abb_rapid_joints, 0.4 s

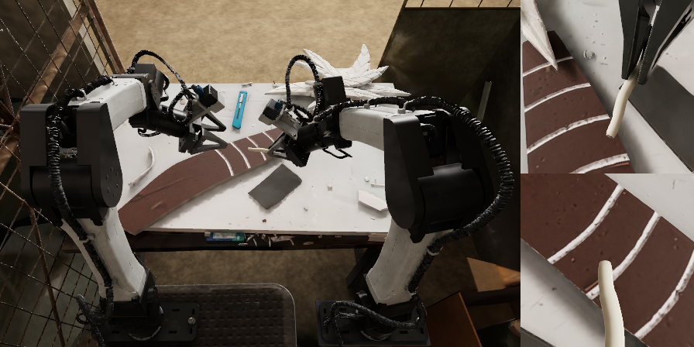R joints 11 102 61 -23 -43 -47, 357 -32 83, 19 73 -65, 94 -32 -9, 10. L joints 1 107 76 -51 59 79, 366 85 126, 10 -85 -52, -99 -12 2, 46. Camera -117 -8 705, 55 1 -84, 0 -100 -1
T_ROB_R: MoveAbsJ [11.4,101.7,61.0,-22.7,-43.1,-46.9], vmax, fine, tool0;
T_ROB_R: g_MoveTo 10.1;
T_ROB_L: MoveAbsJ [1.5,106.9,76.5,-51.1,58.7,79.0], vmax, fine, tool0;
T_ROB_L: g_MoveTo 45.8;

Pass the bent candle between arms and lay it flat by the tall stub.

T_ROB_R: MoveAbsJ [11.8,100.7,61.8,-19.1,-46.4,-48.3], vmax, fine, tool0;
T_ROB_R: g_MoveTo 3.6;
T_ROB_L: g_MoveTo 45.7;
